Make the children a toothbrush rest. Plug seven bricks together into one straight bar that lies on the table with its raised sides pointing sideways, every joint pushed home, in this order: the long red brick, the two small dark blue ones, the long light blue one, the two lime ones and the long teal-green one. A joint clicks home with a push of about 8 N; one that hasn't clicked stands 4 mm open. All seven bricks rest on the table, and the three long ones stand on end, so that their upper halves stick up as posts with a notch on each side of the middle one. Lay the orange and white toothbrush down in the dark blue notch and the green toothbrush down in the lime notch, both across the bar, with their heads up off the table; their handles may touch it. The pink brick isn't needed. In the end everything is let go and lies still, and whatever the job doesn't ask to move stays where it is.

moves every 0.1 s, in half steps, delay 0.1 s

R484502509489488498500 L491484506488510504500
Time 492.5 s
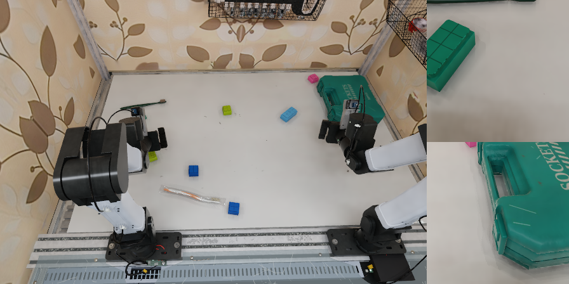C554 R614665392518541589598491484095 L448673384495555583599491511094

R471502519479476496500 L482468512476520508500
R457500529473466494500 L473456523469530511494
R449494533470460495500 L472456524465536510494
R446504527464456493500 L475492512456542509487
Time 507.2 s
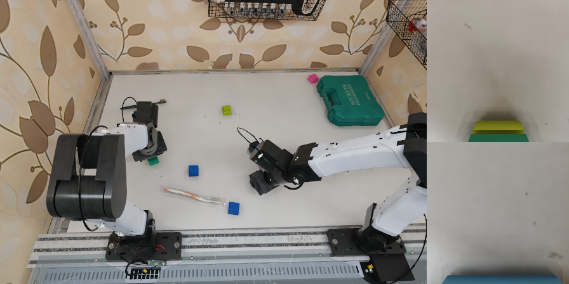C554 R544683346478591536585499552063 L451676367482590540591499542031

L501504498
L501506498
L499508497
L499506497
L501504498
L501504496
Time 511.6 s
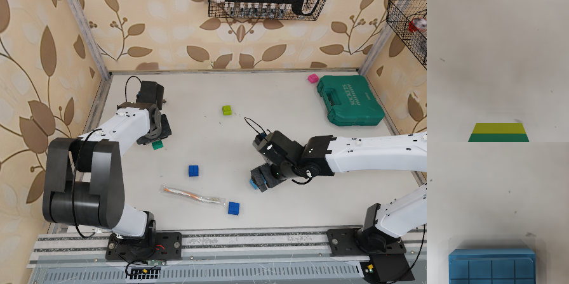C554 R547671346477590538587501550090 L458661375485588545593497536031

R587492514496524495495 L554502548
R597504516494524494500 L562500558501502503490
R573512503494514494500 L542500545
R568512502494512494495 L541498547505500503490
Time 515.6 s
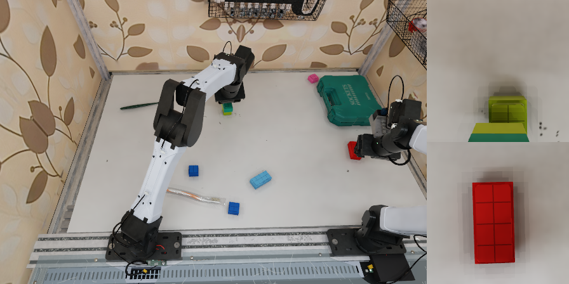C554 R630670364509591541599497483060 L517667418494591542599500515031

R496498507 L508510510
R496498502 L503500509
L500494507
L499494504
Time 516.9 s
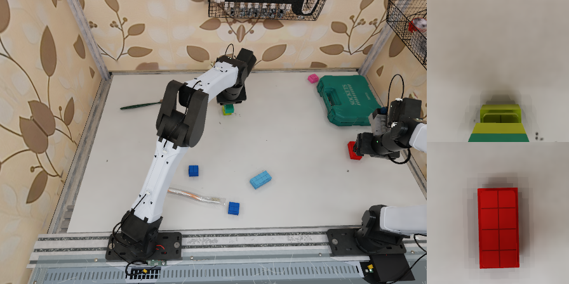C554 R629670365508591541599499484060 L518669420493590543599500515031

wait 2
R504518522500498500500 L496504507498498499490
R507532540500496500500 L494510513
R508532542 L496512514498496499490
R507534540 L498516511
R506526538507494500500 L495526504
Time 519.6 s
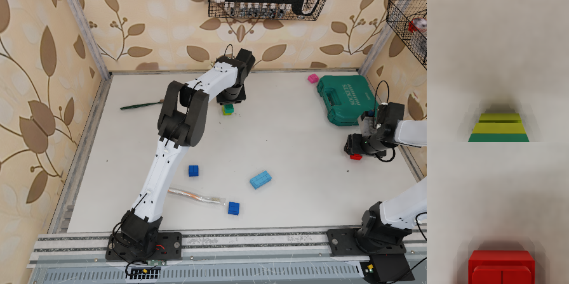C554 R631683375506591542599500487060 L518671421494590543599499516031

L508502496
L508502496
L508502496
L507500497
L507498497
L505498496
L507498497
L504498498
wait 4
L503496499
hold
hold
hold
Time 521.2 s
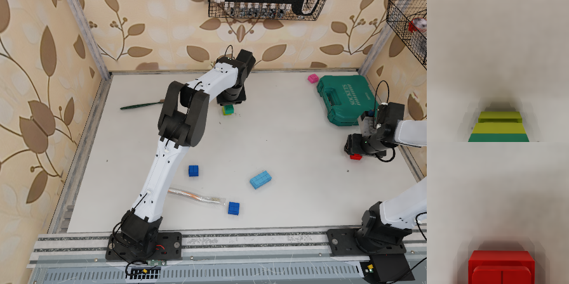C554 R631683375506591542599500487060 L518672421493590542599500516031

L499496502
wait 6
L499500502
L499502502
L499504502
L499504502
L498506499
L497506498
L496512495498502499490
L496514492
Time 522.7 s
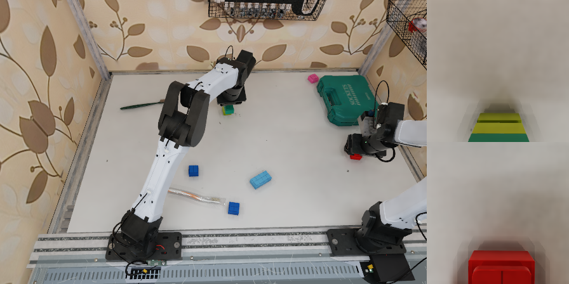C554 R631683375506591542599500487060 L518672421493590543599500516031

L495514489496502499490
L498514489
L498514489494502501490
L498514489494502501490
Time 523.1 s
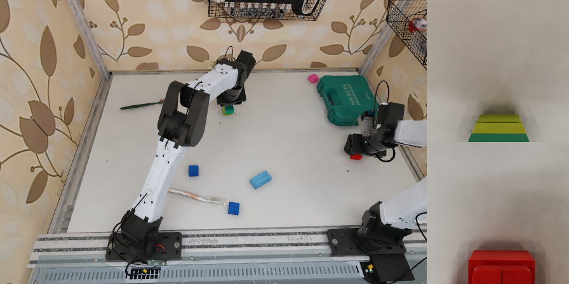C554 R631684375506591542599500487060 L518672421493590544599499516031

L495514489494502501490
L495514489494502501490
L495514489494502501490
L498510489494502501490
L499508490
L499508490
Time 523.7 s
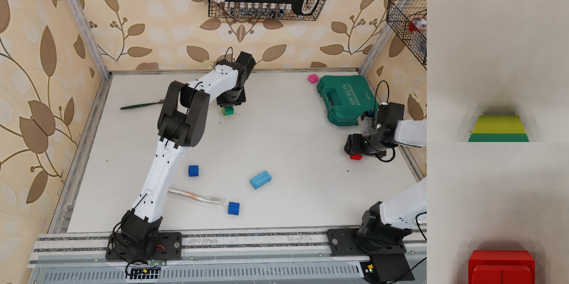C554 R631684375506591542599500487060 L518673421493590544599500516031

L499508490
L498506492
L500506493
L499506494
L499506494
L499506494
L499506494
L499504494
L499504494
L499504494
L498504496
L498504496
L499490504503500499490
L503474514509500497490
L504458512509500497490
L504440512509500497490
L504442512509500497490
L505442518512498496490
L508444527516498494490
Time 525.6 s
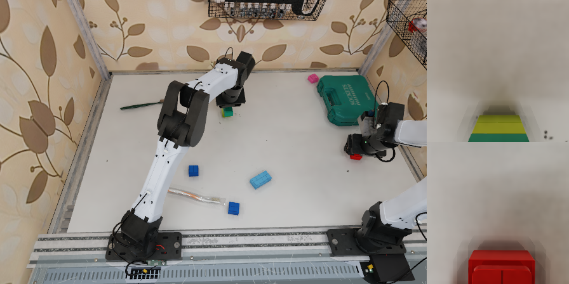C554 R631684375506591542599500487060 L517673419493592539599501515031

L511444534519498493490
L513444538522496493490
L516444542524496492490
L517418533524508492490
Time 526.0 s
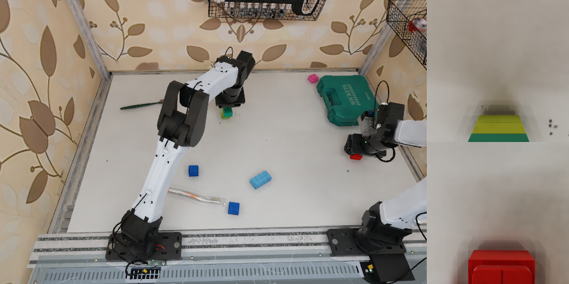C554 R631684375506591542599500487060 L517672417492593537599502514031

L514398519521520494490
L522386486517534497490
L529378459513544494490
L536402435512544493490
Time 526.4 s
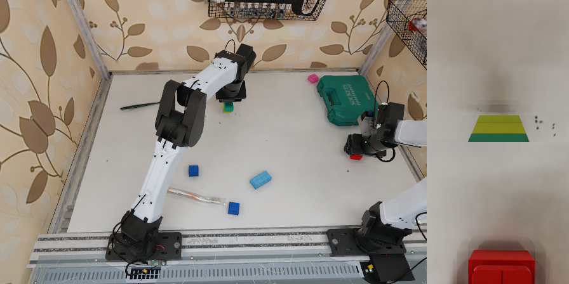C554 R631684375506591542599500487060 L518666418495591541600502508031

L543440421508544496490
L549476419507542497490
L550490425508540496490
L549486429509538494490
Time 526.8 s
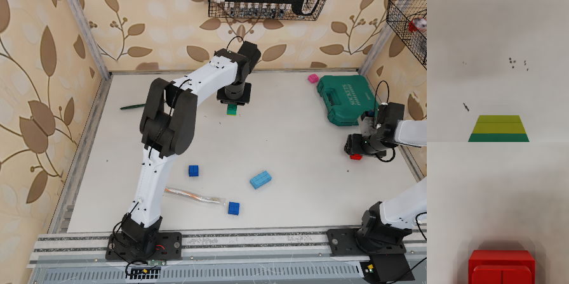C554 R631684375506591542599500487060 L523656403505591540599502484031

L547474433511536491490
L550464435512536489490
L550466432512536489490
L548472431511534491490
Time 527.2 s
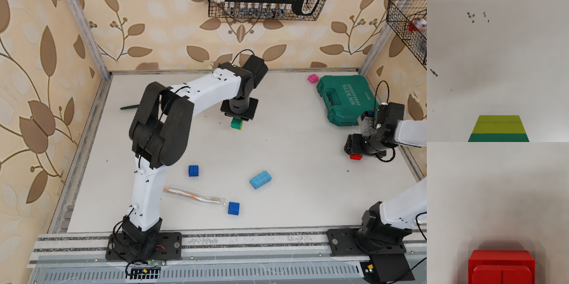C554 R631684375506591542599500487060 L528657389512592538594502466031

L546478427509534489490
L546480427508534491490
L545478424508536491490
L547476426507536490490
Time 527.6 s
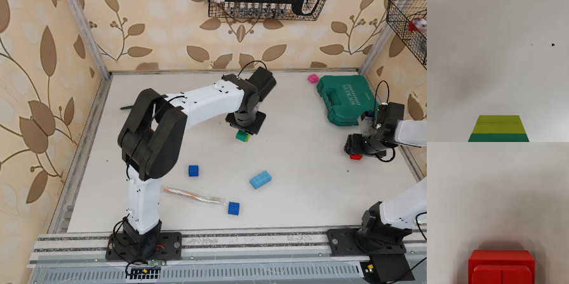C554 R631684375506591542599500487060 L532656377518592535588501452031

L546478423507536490490
L544480423507534490490
L543490421507536490490
L541496424505536489490
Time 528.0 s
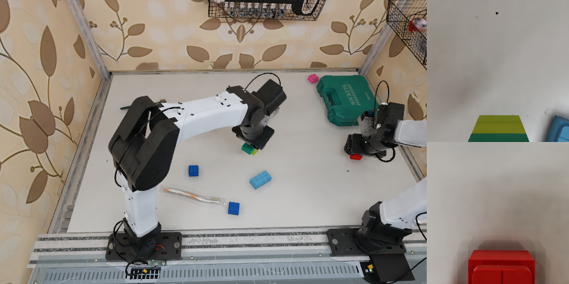C554 R631684375506591542599500487060 L538656362525592531576502435031

L540500433505532489490
L532494459505522489490
L529500474505520489490
L524506482505518489490
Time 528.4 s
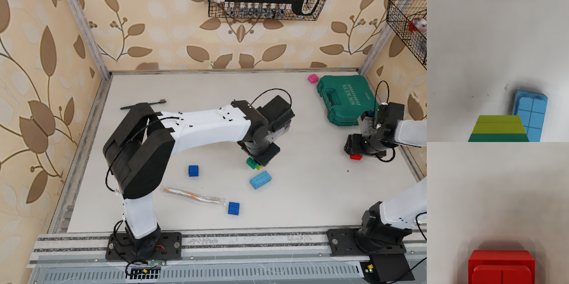C554 R631684375506591542599500487060 L542658351529592526565501424031

L522514481505518489490
L522512481505516489490
L524504485506514487490
L525498491506512487490
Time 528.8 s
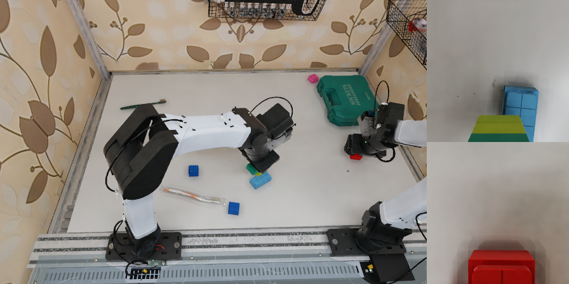C554 R631684375506591542599500487060 L543662348530593523560501420031

L524498492506512487490
L523498491505510489490
L519502489504510491490
L519502489504510491490
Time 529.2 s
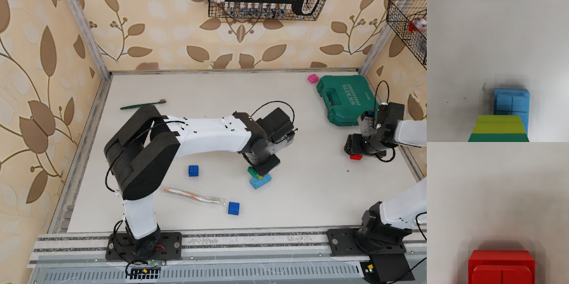C554 R631684375506591542599500487060 L544664347532592523556501417031

L516500494504508491490
L517496497504506491490
L516494498502504489490
L514492500502502489490
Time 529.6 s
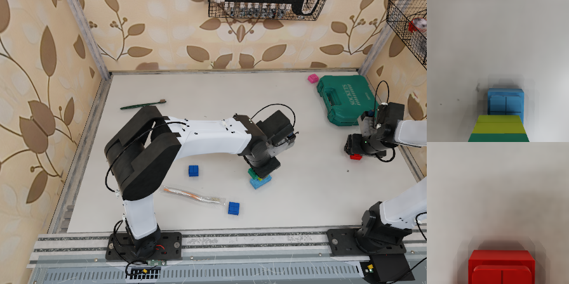C554 R631684375506591542599500487060 L545665346533592522554501416031

L513494499502502489490
L513494499503502492490
L510492499503502492490
L510488499503502492490
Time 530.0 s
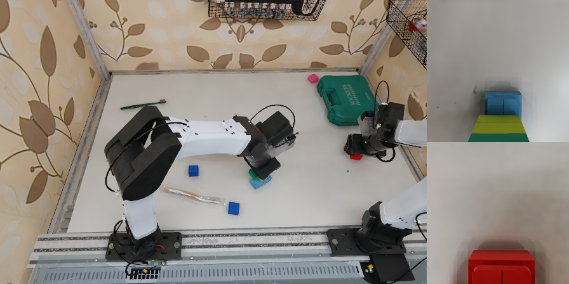C554 R631684375506591542599500487060 L545666345534591522553500416031

L507490500
L504492501
hold
hold
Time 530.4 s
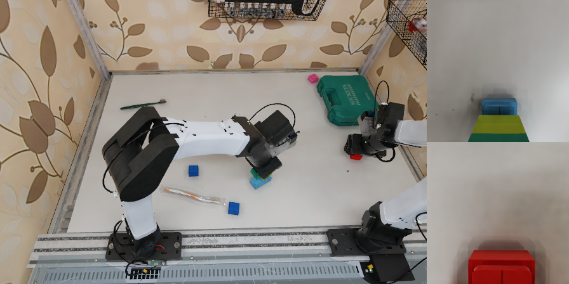C554 R631684375506591542599500487060 L546664346537590523553500415031

hold
L502504501
L504510505
L507514507
L509518508
L507520507
L506522506
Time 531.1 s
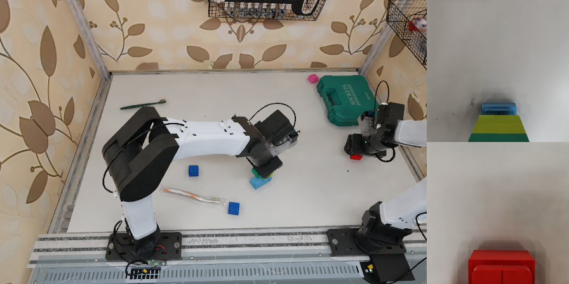C554 R631684375506591542599500487060 L547664346539589524553500415031

L504524505
L502526504497498505490
L501524503497498505490
L501524503497498505490
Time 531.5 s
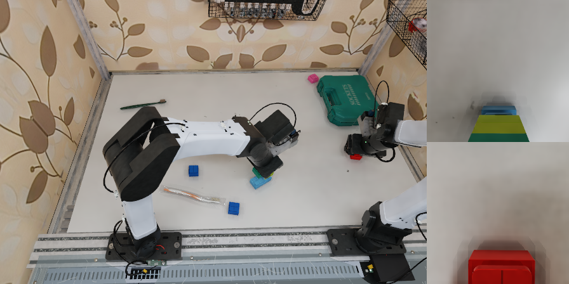C554 R631684375506591542599500487060 L548664346539589524553500415031

L501522503497498505490
L501522503497498505490
L501518503
L501508503
L502498504
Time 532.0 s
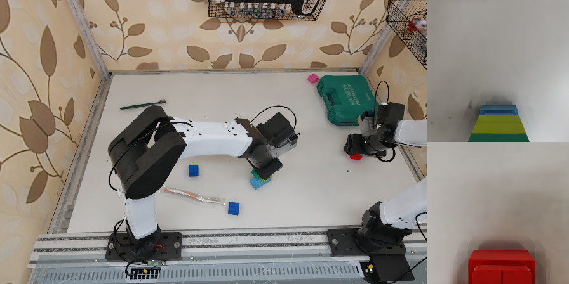C554 R631684375506591542599500487060 L548667346537590522553500415031

L502496504
L502496504
L502496504
L502496504
L501496503
hold
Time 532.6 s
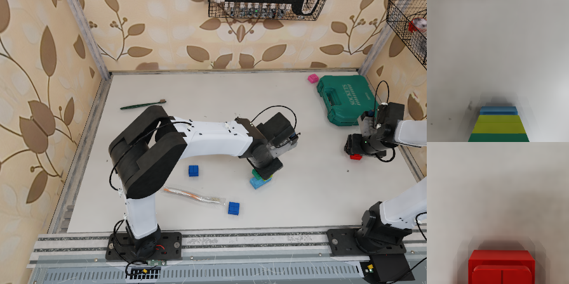C554 R631684375506591542599500487060 L548667346537590522553499415031

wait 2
L499502502
L499506502
L499506502
L498508499
L497510498
L495510497
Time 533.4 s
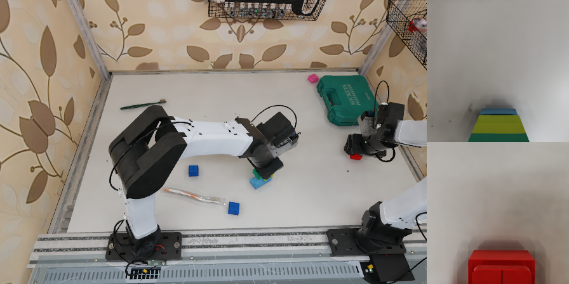C554 R631684375506591542599500487060 L548667347538590523553499415031

L492516494498500503490
L487522491497500505490
L485524490496500507490
L485524490496500507490
L485524490497500508490
L484522492497500508490
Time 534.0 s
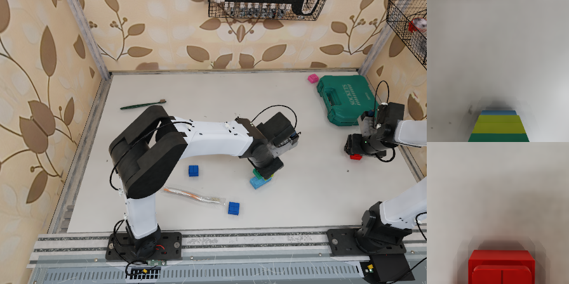C554 R631684375506591542599500487060 L548667347538590523553499415031

L484522492496500507490
L486520493497500505490
L488516492
L488514492
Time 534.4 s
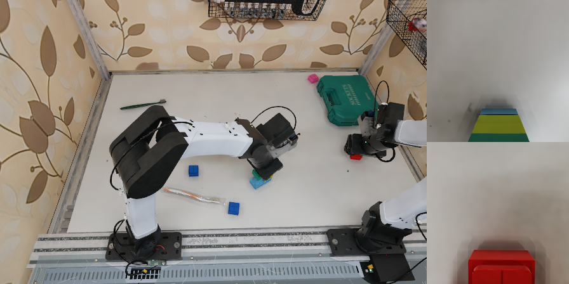C554 R631684375506591542599500487060 L548668346537590523553499415031

L490512493
L490508493497500505490
L490508493
L492508494
L492506494
L492508494
L493506496
L493506496
L493506496
L493504496
L495504497
L495504497
L494504498
L494504498
L495504497
L495504497
L495504497
L507490504502500497490
L519474510507500490490
L517456511507500490490
L517440511507500490490
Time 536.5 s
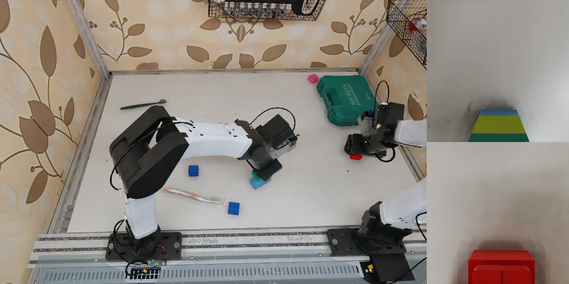C554 R631684375506591542599500487060 L548668346537590523553499415031

L518440512508500488490
L525442517510500485490
L530444520512500482490
L535442523513500480490
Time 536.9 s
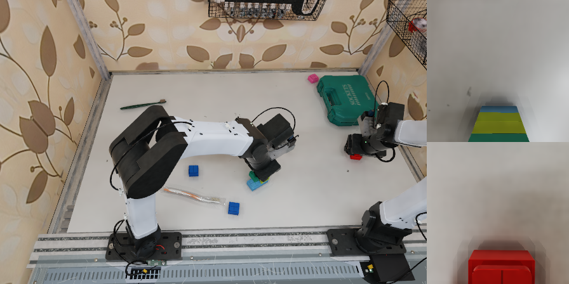C554 R631684375506591542599500487060 L545668345533592520553500415031

L536442522513500477490
L538442523513500477490
L529418514513512477490
L522394507513524480490
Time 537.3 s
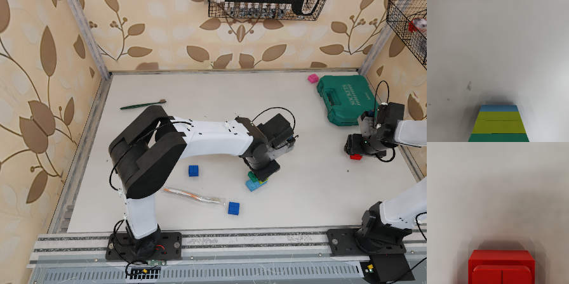C554 R631684375506591542599500487060 L545667344532593519553500415031

L502392487510538481490
L481410471509546487490
L457450452504548493490
L448480441502548497490
